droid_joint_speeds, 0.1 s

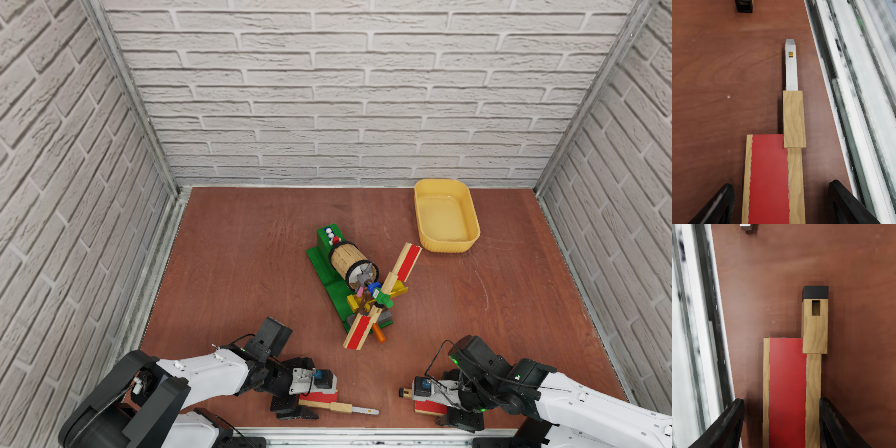R joints 44 53 16 -34 -15 -36, 92 -156 20, 4 41 -91, 99 -14 -2, 56. L joints -32 75 16 -11 39 58, 111 112 15, -11 -67 -73, -99 13 3, 65. Camera -131 70 901, 63 0 -77, 0 -100 0

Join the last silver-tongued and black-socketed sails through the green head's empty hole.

[-0.01, 0.03, 0.02, -0.02, -0.01, 0.00, 0.43, 0.00, 0.01, -0.01, 0.02, 0.01, 0.02, 0.31]
